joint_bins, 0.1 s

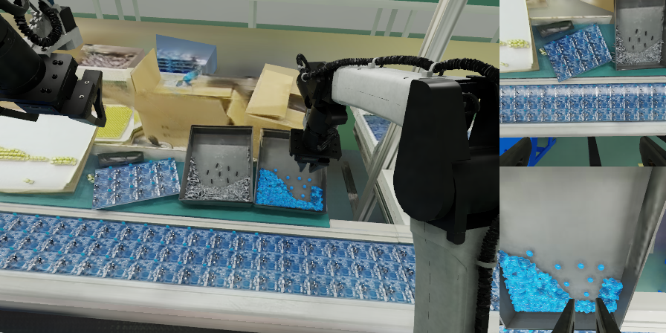R joints 16 121 104 -59 2 15, 450 -107 90, 24 4 -97, 1 -100 -4, 18. L joints 13 77 98 -85 6 12, 271 273 301, 46 0 -89, -1 -100 0, 94. Camera -65 0 527, 75 3 -66, 7 -100 4

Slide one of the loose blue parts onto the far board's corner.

128 129 127 130 128 128 47 128 128 128 128 128 128 255
